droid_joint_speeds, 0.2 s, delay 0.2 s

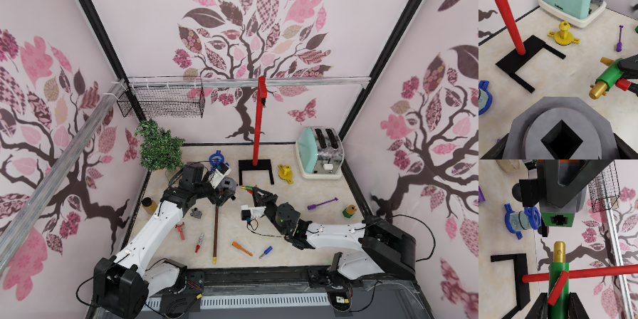R joints 58 83 29 48 26 -75, 277 -6 211, 85 52 -7, 17 -15 97, 17. L joints -21 68 56 -29 27 20, 294 112 228, 48 -65 -59, -80 -59 1, 78. Camera -127 63 894, 65 -1 -76, -3 -100 -1

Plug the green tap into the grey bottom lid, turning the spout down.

[0.05, 0.07, 0.10, -0.04, 0.02, 0.00, 1.00, -0.01, -0.01, 0.00, -0.01, -0.01, -0.01, 0.58]
